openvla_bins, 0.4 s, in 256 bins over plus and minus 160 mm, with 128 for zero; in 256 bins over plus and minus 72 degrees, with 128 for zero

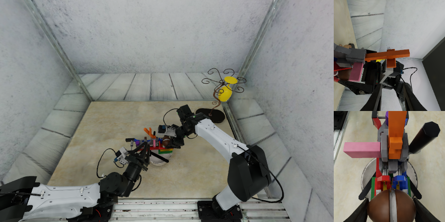R 0 161 693, -66 52 54, -7 -76 64, 64. L -91 154 574, 38 -76 52, -24 -63 -74, 28. Camera 792, 0 -66 -75

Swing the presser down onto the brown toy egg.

128 128 128 128 128 128 192 128 128 128 128 128 128 73
